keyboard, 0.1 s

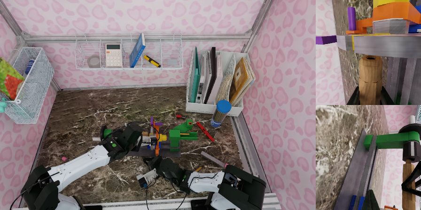R -61 883 293, -75 39 53, -21 -90 37, 0. L -97 829 402, 21 72 66, -2 68 -73, 26. Camera 979, 0 82 57, 100 0 0

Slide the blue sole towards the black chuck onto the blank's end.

L> f1 x26
